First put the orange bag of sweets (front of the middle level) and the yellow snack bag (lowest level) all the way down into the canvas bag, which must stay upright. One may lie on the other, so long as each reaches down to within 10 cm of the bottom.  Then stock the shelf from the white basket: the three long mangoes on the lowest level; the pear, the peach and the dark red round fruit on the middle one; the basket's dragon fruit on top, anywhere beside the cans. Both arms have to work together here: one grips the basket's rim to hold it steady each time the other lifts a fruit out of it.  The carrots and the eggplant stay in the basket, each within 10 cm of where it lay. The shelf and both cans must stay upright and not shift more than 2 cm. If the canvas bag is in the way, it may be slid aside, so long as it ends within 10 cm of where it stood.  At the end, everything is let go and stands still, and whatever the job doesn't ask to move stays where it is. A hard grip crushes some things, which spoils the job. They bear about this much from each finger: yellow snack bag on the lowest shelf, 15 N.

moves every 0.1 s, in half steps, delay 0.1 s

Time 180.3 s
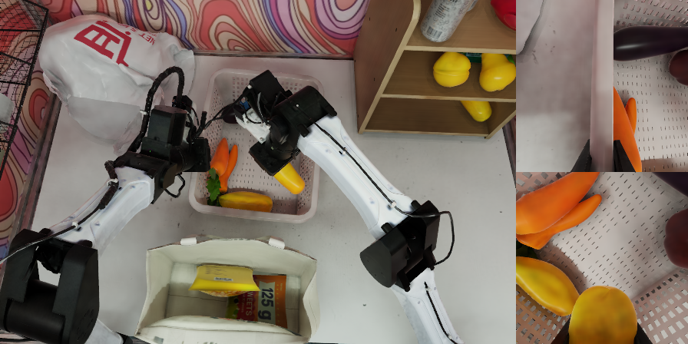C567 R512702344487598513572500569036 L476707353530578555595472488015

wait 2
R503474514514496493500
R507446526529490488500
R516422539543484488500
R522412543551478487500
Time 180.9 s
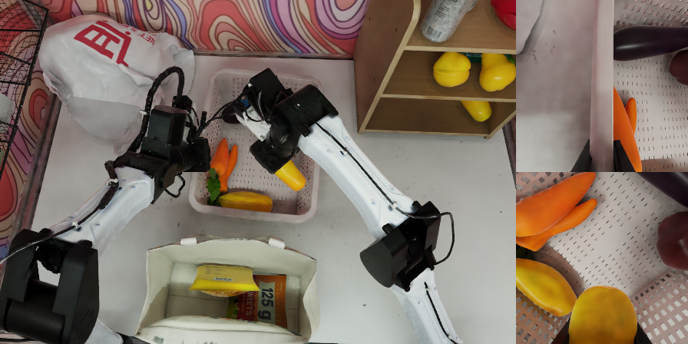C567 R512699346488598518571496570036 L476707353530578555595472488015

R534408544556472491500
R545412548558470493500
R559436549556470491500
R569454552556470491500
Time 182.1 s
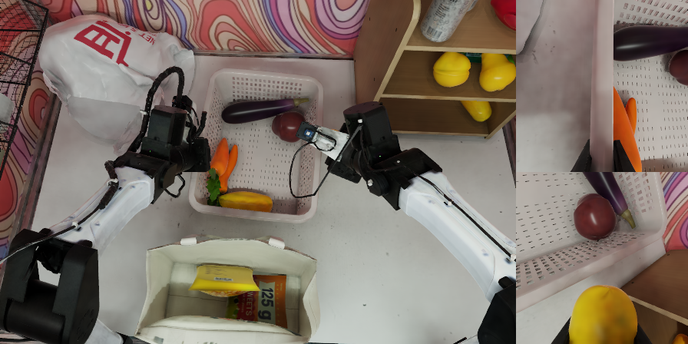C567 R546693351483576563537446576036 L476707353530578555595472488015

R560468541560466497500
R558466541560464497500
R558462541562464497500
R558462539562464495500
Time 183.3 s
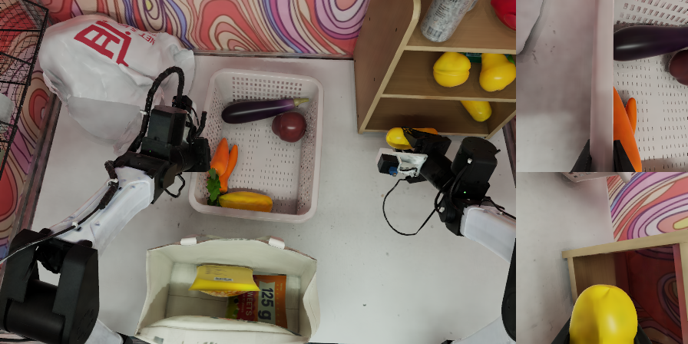C567 R582704360462540583514413548036 L476707353530578555595472488015

R506498574518494497500
R498490576518496497500
R494490572516498497500
R492496571512498497500
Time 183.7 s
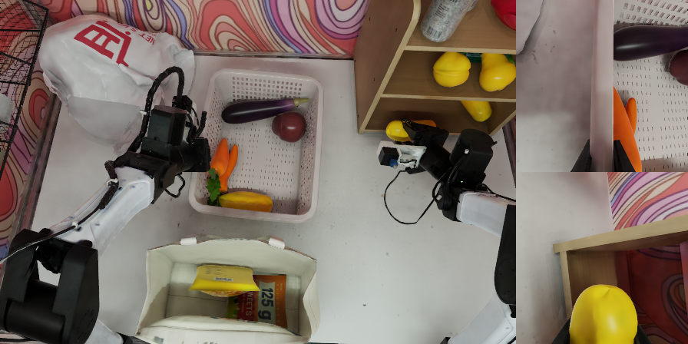C567 R584707369461538584512412546036 L476707353530578555595472488015

R489504567510498497500
R487506563508498500500
R487510557506500500500
R489510553
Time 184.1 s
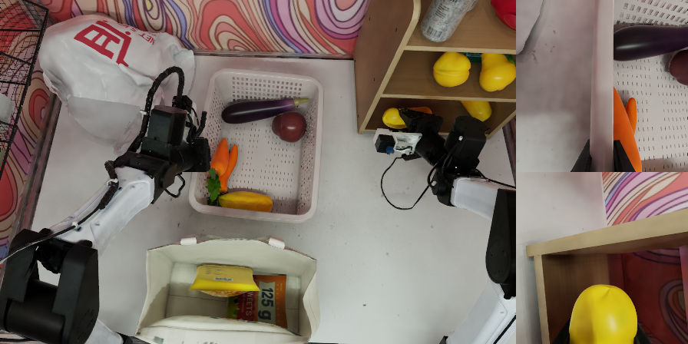C567 R582709377460536584511411543036 L476707353530578555595472488015

R492506542
R494506538
R496508536
R496512536
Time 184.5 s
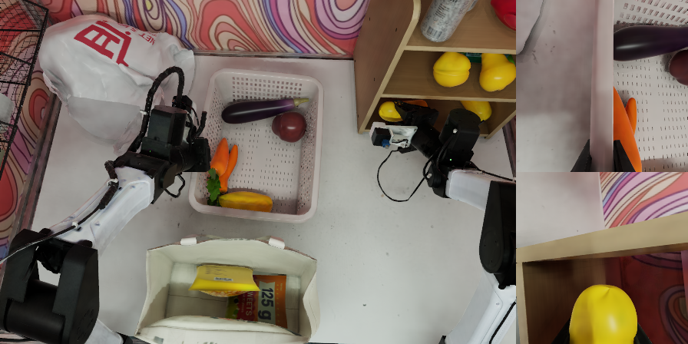C567 R581709382459535585510410542036 L476707353530578555595472488015

R496512530
R497510528
R495510528
R496508532
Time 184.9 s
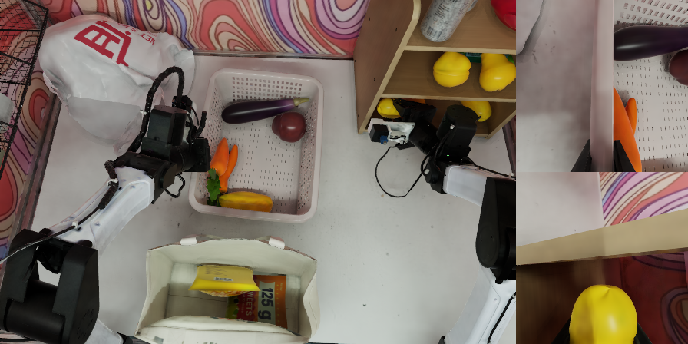C567 R581710384459535584510410542036 L476707353530578555595472488015

R494510532502502500500
R495510526
R497510520
R499508516
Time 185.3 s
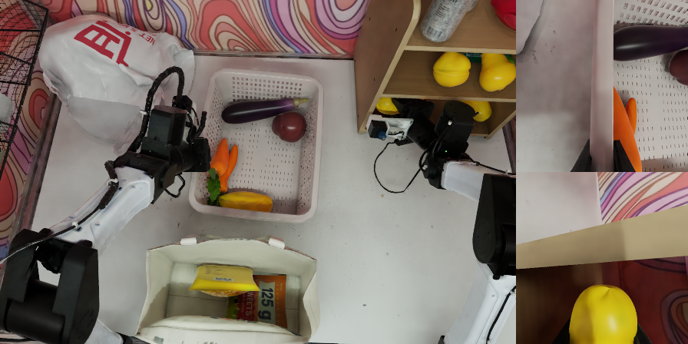C567 R580710387459534585510410542036 L476707353530578555595472488015

R499506516
R497506516502504500520
R497506516502504500520
R499506512502502500512
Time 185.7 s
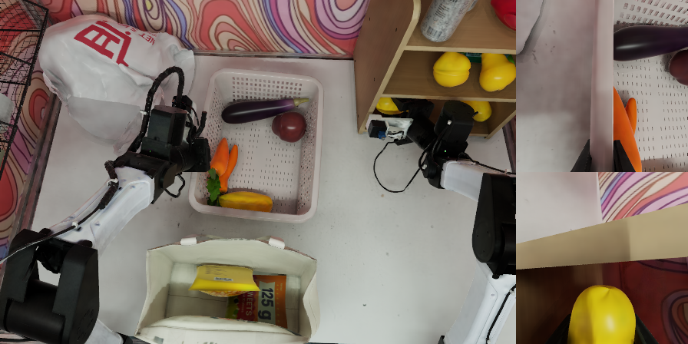C567 R580711387459535585510410542048 L476707353530578555595472488015

R500500508
R502494506
R502492506
R502492504
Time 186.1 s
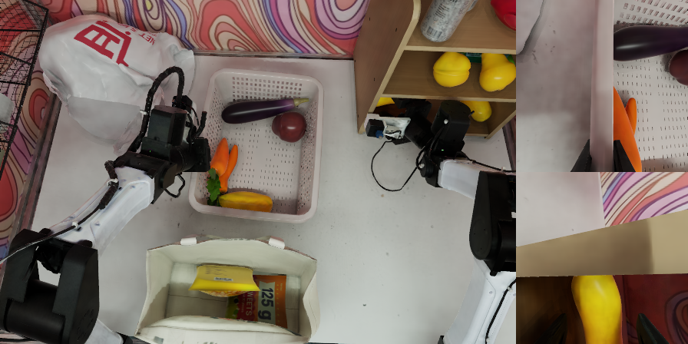C567 R580712388460535585510410542054 L476707353530578555595472488015

R502496502
hold
hold
hold
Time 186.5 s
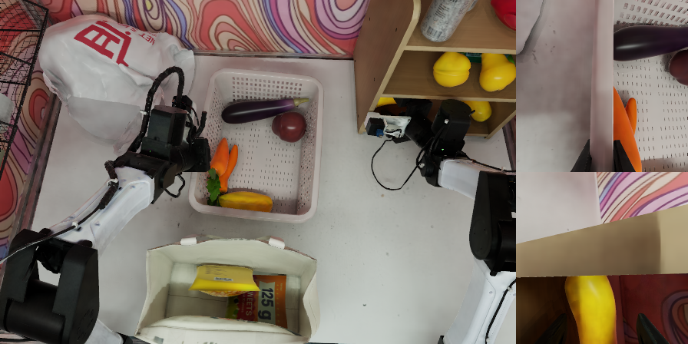C567 R580711389460534585510409541054 L476707353530578555595472488015

hold
R505496486502498500500
R511490471
R517498445496498500500
R522506419488498503500
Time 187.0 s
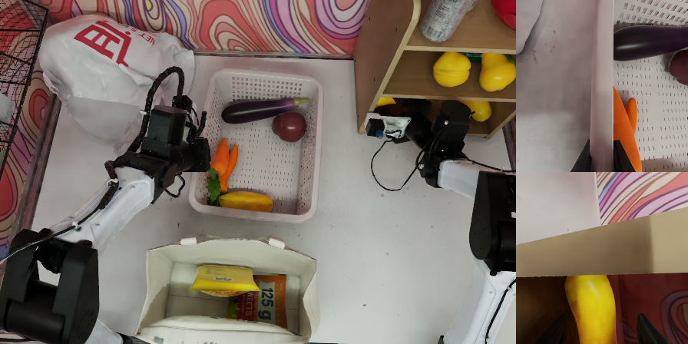C567 R580714386460535585511410542054 L476707353530578555595472488015

R519484411482498503500
R509476407476498503500
R486466415472496503500
R468464418470494506500
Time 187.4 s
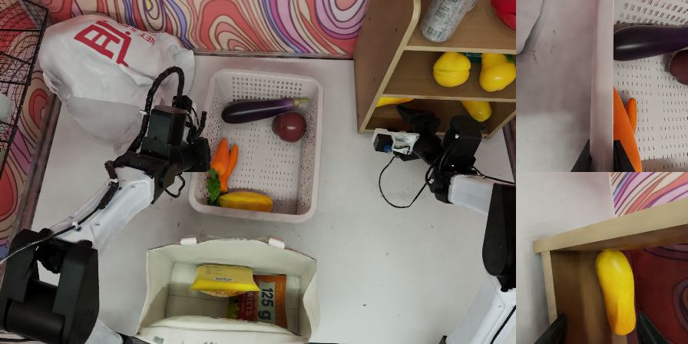C567 R583712376461540583513413548054 L476707353530578555595472488015

R458474424466494506500
R450488425462494506500
R442502423454494506500
R446508423450498507500
